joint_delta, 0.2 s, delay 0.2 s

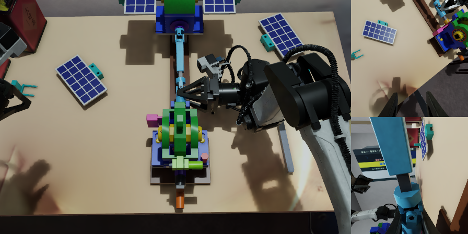R joints 17 167 82 77 -72 82, 418 -20 93, 2 100 -4, 0 -4 -100, 24. L joints 8 82 63 -56 24 37, 301 280 308, 29 -38 -88, -57 -81 16, 39. Camera 12 -7 856, 41 0 -91, -1 -100 -1

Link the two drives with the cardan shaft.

R501495494496498498476 L500500500500500500501
